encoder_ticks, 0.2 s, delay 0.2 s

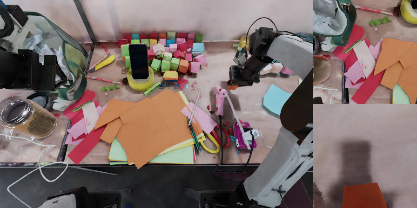R joints -12 123 99 -57 -1 -7, 437 -320 56, 14 -1 -99, -9 -100 0, 29. L joints 12 77 98 -85 6 12, 274 273 303, 44 0 -90, -1 -100 -1, 92. Camera 67 18 571, 47 -1 -88, 0 -100 1
1909,3450,3172,1395,2038,1973,29,2189,2930,3163,1085,2112,2183,92

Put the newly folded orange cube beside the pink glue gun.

1904,3470,3116,1461,2035,1974,25,2189,2930,3163,1085,2112,2183,92
